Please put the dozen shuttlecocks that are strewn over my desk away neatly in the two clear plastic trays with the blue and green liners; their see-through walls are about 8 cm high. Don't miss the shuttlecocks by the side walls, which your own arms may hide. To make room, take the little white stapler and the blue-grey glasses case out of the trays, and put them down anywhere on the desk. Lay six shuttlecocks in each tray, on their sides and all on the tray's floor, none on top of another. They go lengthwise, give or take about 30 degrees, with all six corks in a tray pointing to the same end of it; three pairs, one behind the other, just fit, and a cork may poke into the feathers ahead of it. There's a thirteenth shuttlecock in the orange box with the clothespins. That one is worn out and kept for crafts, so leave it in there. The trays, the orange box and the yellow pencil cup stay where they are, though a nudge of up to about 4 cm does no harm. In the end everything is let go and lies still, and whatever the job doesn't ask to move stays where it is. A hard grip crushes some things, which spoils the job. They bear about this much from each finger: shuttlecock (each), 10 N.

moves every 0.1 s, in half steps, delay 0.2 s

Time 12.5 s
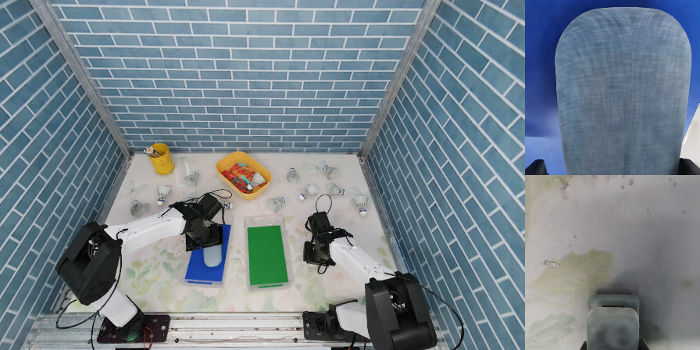C550 R548717330497598521599506486026 L455713342512599510598486515078

R494506505 L507500512503502497490
R494506505 L503500509502502499490
R495506503 L501500504501502498490
R495506503 L501500504501502498490
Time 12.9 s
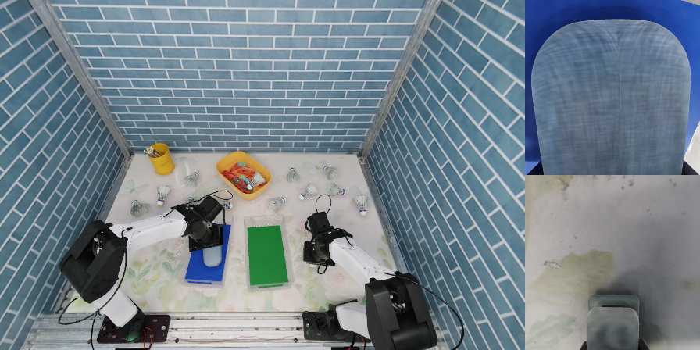C550 R548717331498598521599505486025 L456716343514598512598485515068

R497506503 L501500504500502500495
R497506503 L503500503500502500495
R497506503 L501500502500502500495
R495506503 L501500502500500500505
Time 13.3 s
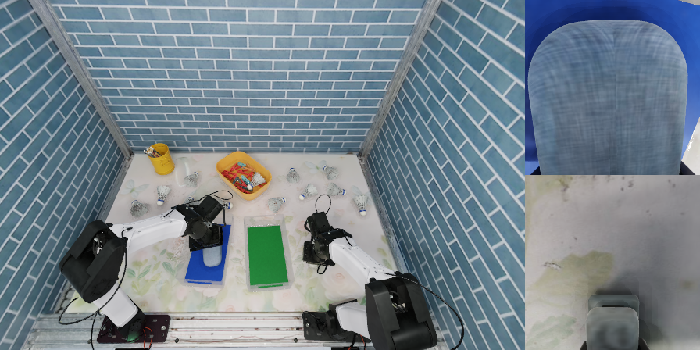C550 R548717331498598521599505486025 L456716343514598512598484514067

R495506503
R497506503
R497506503501500502519
R498506501501500502519
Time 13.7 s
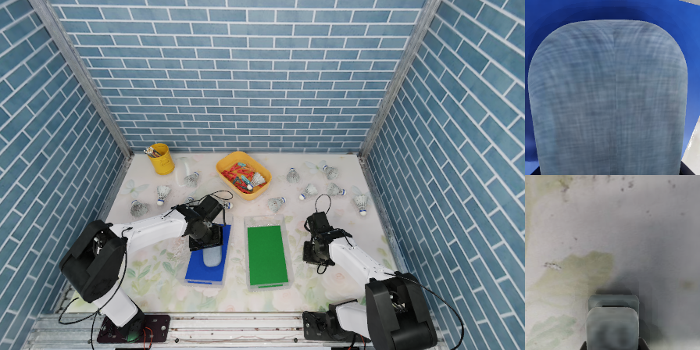C550 R548717331498598522599505486025 L456716343514598512598485513067

R498492499499500502512 L499488502
R500472500 L499476502
R502444501501498498500 L498450501
R501420502501494498500 L498426499
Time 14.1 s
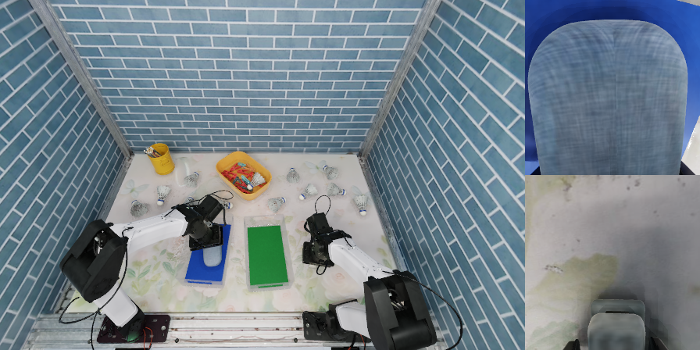C550 R547719331497597522599507486044 L457716343514598511598485514067

R502390501500470494500 L496394499
R504376493496448486500 L493372494
R506384500490416478500 L489342488
R509398511485392473500 L480328482
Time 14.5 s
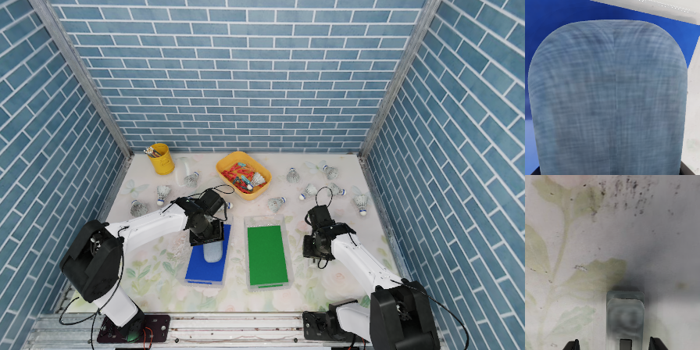C550 R546710333496597525599507488044 L458710345513599511598485514067

R509438538480374469500 L432358469
R509472561478366468500 L384396455
R506490577481362471500 L342446442492500506500
R503490587484358476500 L334476440492502506500
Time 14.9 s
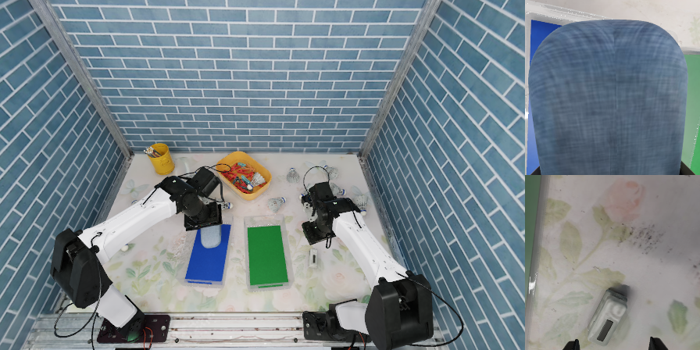C550 R546693343496598521592496539044 L456685348517597515597481513067

R503484593487358481500 L343496440494508505500
R503482595488356484500 L353502446496512501500
R502486590486362485500 L364510451500514500500
R502488584483366487500 L371518455502516499500
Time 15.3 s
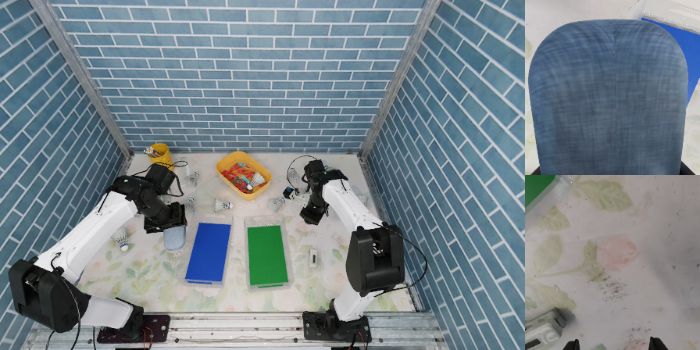C550 R546693359497599513555491583044 L431681343512598513597485520067

R505490575482378490500 L419564463502518499500
R508494565480388492500 L465602477503518497500
R510504549480406492500 L501620490505518497500
R508512536479420494500 L507612511513512498500
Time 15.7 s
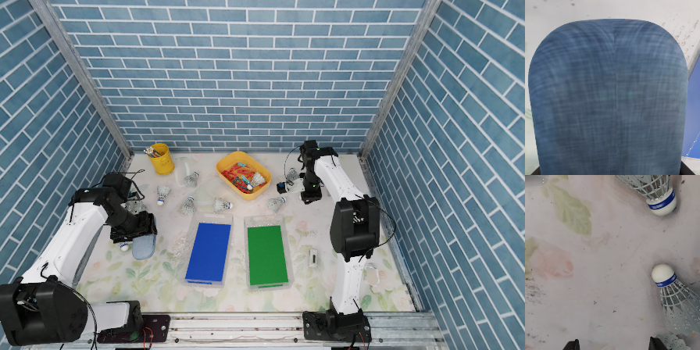C550 R544693383498600509489490599044 L407689336511599509597487521067

R509516511478442496500 L505580526518506497500
R511512499480456496500 L503558530518504497500
R514504481480472498500 L504524528518502497500
R514496475484484499500 L504506520513502498500
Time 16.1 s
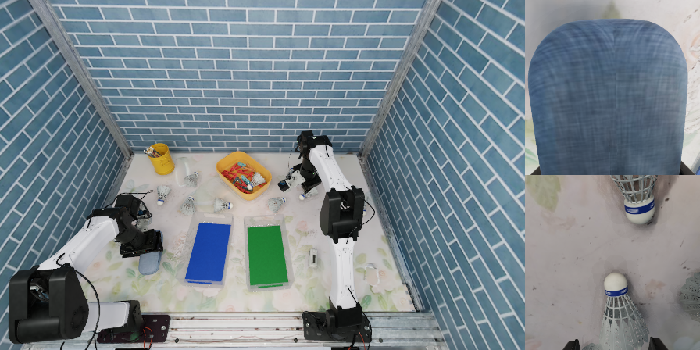C550 R543696396498600506454493589044 L407708333512599505598487516067

R514496469484490499500 L505496510509500497500
R512496468485494500500 L508496502507500498500
R511496472485496500500 L507496498
R511496472487498500500 L507496496
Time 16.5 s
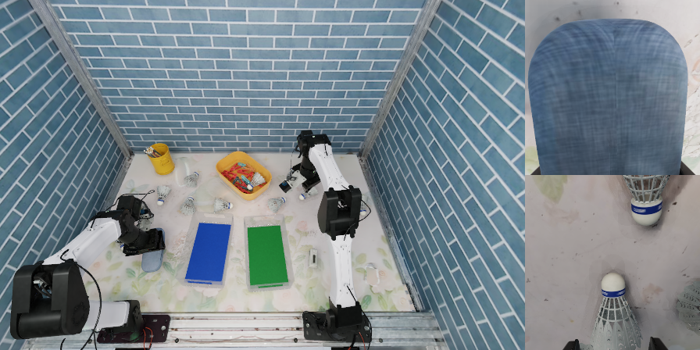C550 R543696397499600504447496585044 L407710336512599510598487514067

R509496476487498500500 L506494495
R506500479490498499500 L504494499
R502498486494498500500 L504494499
R498502491
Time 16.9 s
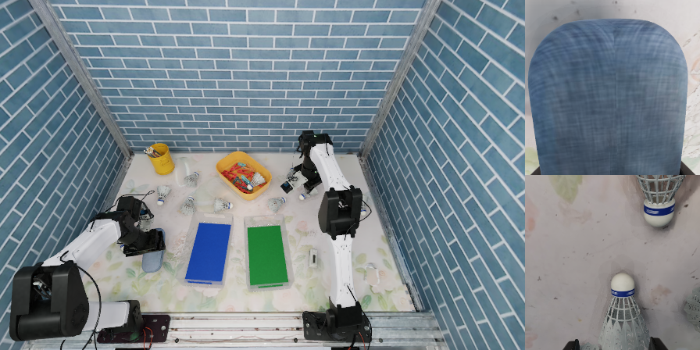C550 R544696395499600501446499584044 L407710336513599511598486514067

hold
hold
hold
hold
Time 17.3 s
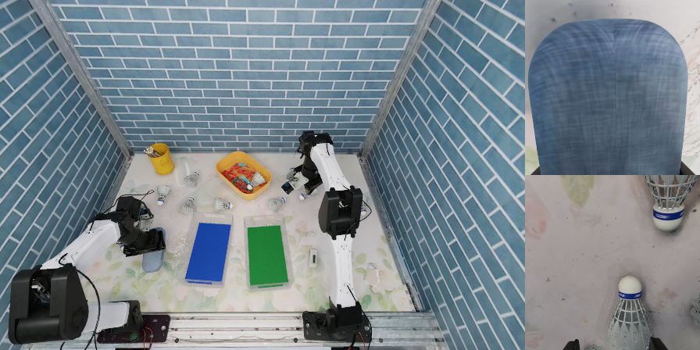C550 R545696393499600499446500584044 L408710336513598512598485514067

hold
hold
R499496504
R499496504
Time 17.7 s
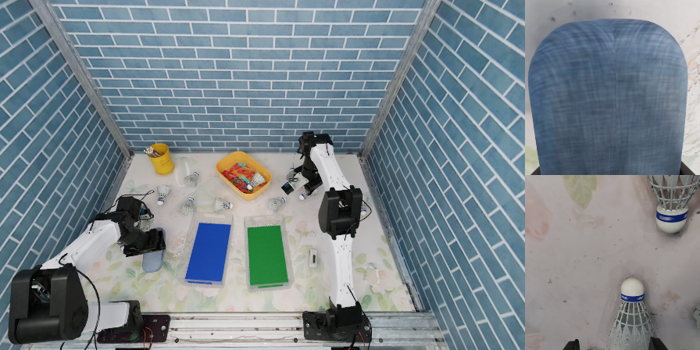C550 R545696393499600497446501584044 L408710336513598512598485514067

R499496504
R497512510 L498520499499500498509
R495530515501500498500 L499538498
R495564524497498497500 L498548499
R495594530493498494500 L501550504
R498608529493498494495 L499532510
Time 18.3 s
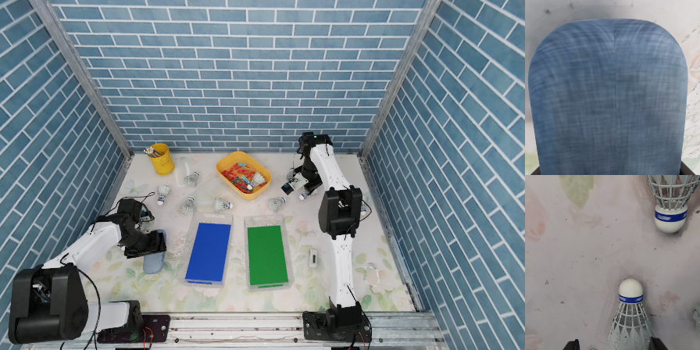C550 R545698394499600498446501584044 L408713335514598511598485514067

R500600529497500495495 L498516514
R499570523503500497495 L496506513
R500550521505498497495 L497504510
R500536513503498497495 L498506506
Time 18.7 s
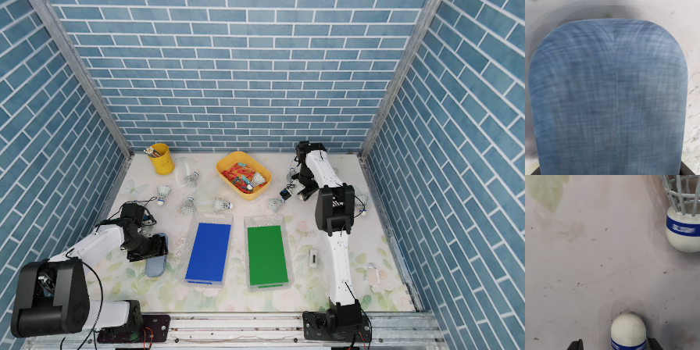C550 R544713396499600493446505584039 L408717335514598511598485514067

R501524511501498496495 L499506504
R503520505499500496495 L499504504
R501518502497500495495
R501516502499498496495 L499500502498500499516
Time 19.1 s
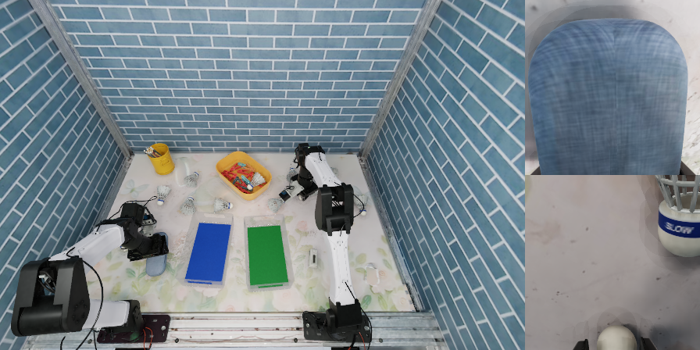C550 R544716398499600496446503584032 L408718336514598512598484514067

R501514502499498496495 L500502500498500499516
R501510502499500496495 L499486502500500500509
R502508501499500498495 L499470502
R499504502501500498495 L497440503501498502495
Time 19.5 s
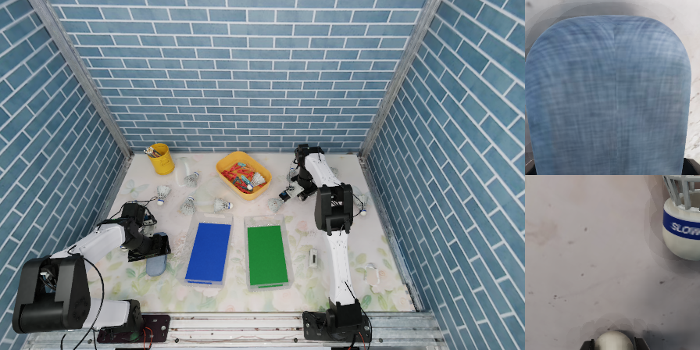C550 R544717398500600495446504584025 L408718335515598511598484514082

R499498502500500500495 L498416499499496502495
R499496502 L497386497497488503495
R499496502 L495372488491478503495
L464396514484464506495
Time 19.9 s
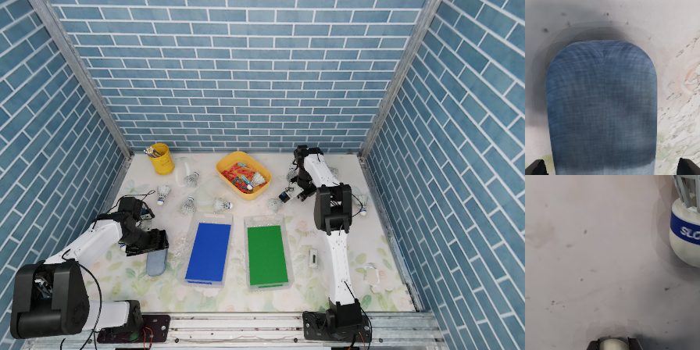C550 R544718398501600495446505584018 L408710339514598514598484514077

L435428543479452508495
R501488496 L408472571476444511495
R504476495 L395498585476440511495
R504456495 L393502593481442513495
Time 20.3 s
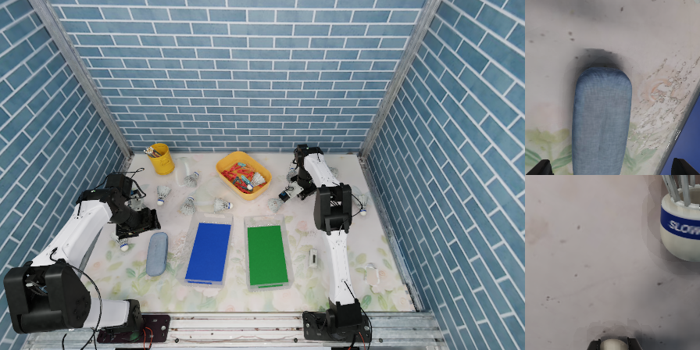C550 R544718399501600495446504584018 L404692348512598515594484530070

R502442492 L393498599485444514495
R503414490502500501500 L395496600487446515495
R504396487506500500500 L398496595487448515495
R506370481516518503500 L408506577488456513495
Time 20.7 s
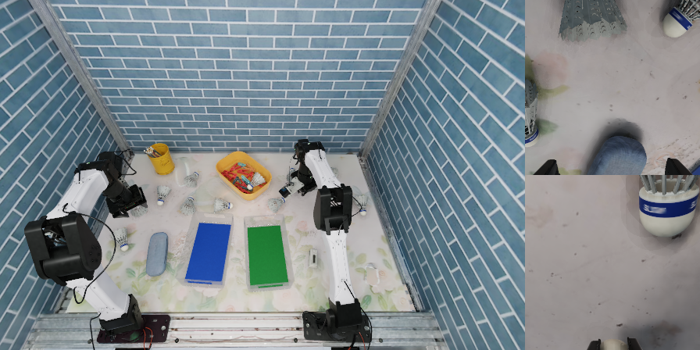C550 R544712400501600497446503584018 L389693365506599511584490553064

R505340483527534506500 L417516561486462511495
R478334475530560511500 L438524534485472508495
R453338469531580514500 L452526519486478506495
R409388454518596516500 L472518496486486506495
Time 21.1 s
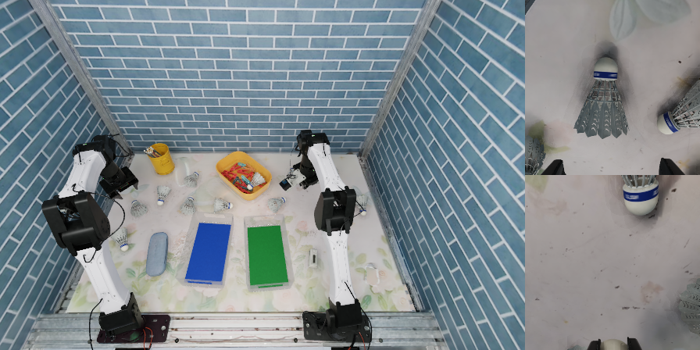C550 R544696400500600504453496588018 L373694386498599511570493571056

R377438442506604516500 L483508487488490505500
R365470436501612519500 L487500481490492505500
R368478433499620516500 L487500481492494506500
R376476432506626521500 L486500483492494506500
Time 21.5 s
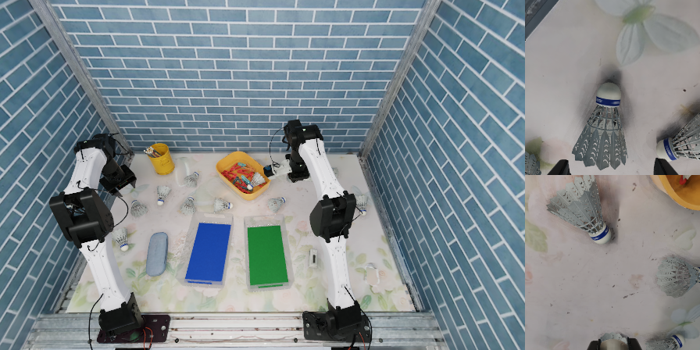C550 R532681395498599514485486598018 L370697389497600509566495575050

R381470437516630524500 L488502486492496506500
R380468441521632527500 L489500486494496505500
R371458457533632531500 L492502491
R364456466537630536500 L495502494
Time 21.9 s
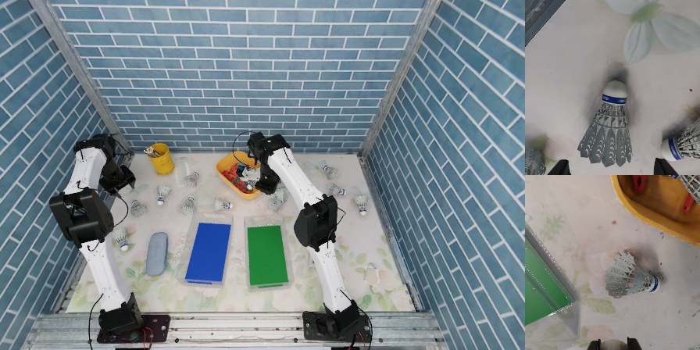C550 R506684380501599511542490590018 L370696388496600506565498576050

R367458464535626538500 L499502498
R367460469535618544500
R366468474534614548500
R389510479523602540500
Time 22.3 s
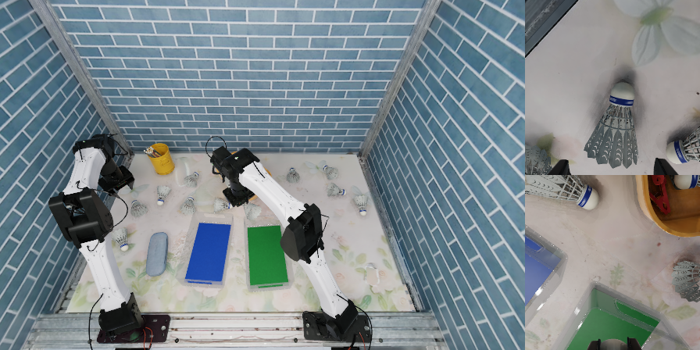C550 R482681368499597524583488554018 L368696387494600505564500577050

R405540488519594535500
R449548503514572523500
R475540520512554516500
R491518529512536514500
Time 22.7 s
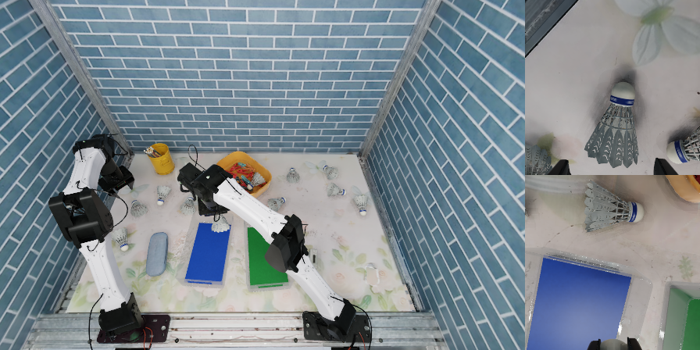C550 R464684359497595533599498514018 L368696387494600505564500577050

R495502530513524512500
R496494528512516510500
R496484526512512508500
R496480526512508508500
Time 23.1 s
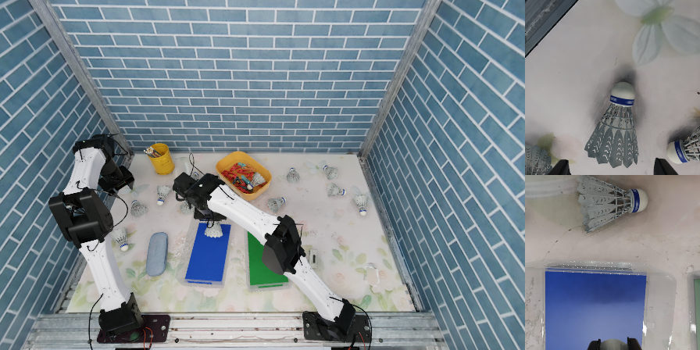C550 R461690359500594533600501499018 L368696387494600505564500577050

R497480524512508508500
R498484522510506507500
R502486515507504504500
R502488509
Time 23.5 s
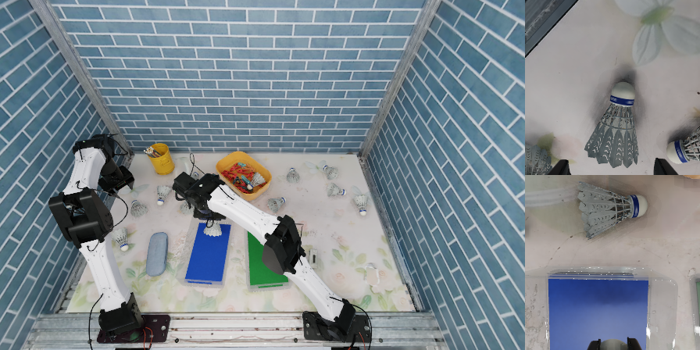C550 R461690360500594535600502496018 L368696387494600505564500577050

R504490501
R501490498
R501490496
R501492496
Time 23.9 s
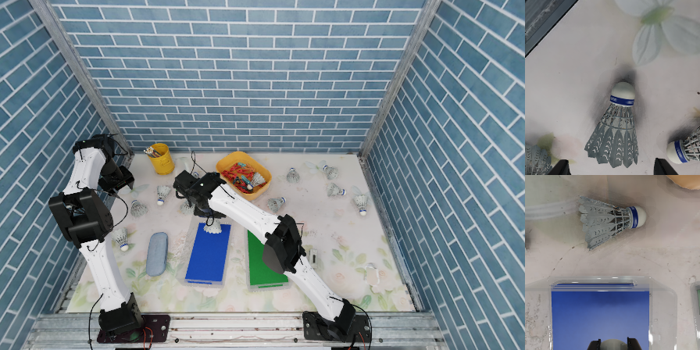C550 R461689362499592538600503494018 L368696387494600505564500577050

R501492498
R501492498
R501492498
R501494498
R499496498
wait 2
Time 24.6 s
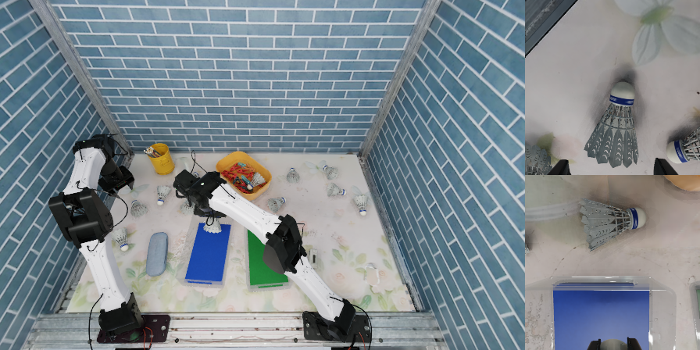C550 R461688362499592538600504494018 L369696387494600505564500577050

hold
R502520501497500497500 L498518506500506500500
R506538502495500494500 L497536511500514500500
R511574503491500489500 L496568520500528500500
R517604507488500486500 L493590529502542501500
R514608510489500488500 L491590531504534501495
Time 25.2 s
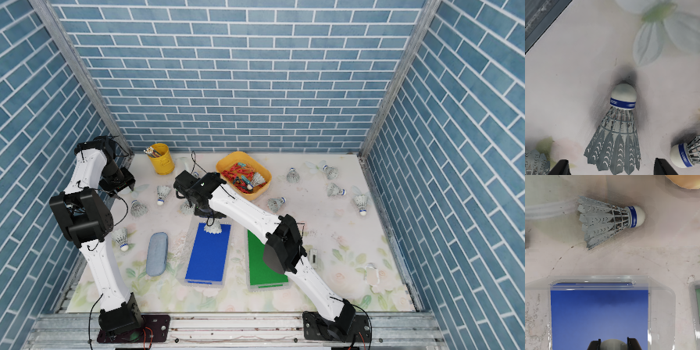C550 R461691362500593537600502494018 L369700387495600504566501575050

R509608513488500490500 L490580533508524502495
R503594511492498493500 L488554532510512503495
R497586511493498496500 L489536528511506505495
R499576504492498493500 L491516524510504503495
